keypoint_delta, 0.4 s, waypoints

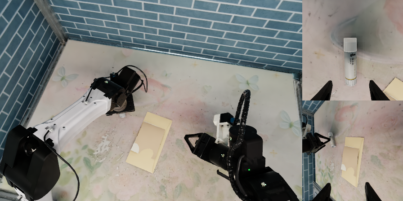R 131 602 137, -52 67 53, 72 68 -16, 51. L -122 703 293, -7 97 25, 98 2 20, 60. Camera 763, 0 91 42, 100 0 0

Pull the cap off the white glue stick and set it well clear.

R501492498493491500498499504 L494527518497498505506500506
